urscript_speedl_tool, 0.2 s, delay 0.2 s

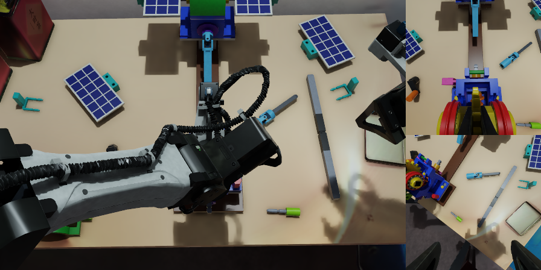R 271 548 291, -38 88 29, 80 16 58, 82. L 2 651 287, -1 75 66, 100 2 0, 10. Camera 856, -1 91 41, 100 1 0

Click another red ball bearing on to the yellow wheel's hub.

speedl(in_tool([0.000, 0.000, 0.000, 0.00, 0.00, 0.00]), a=5) # right
rq_move(33) # right
speedl(in_tool([0.002, 0.001, 0.000, -0.01, -0.01, -0.01]), a=5) # left
rq_move(255) # left
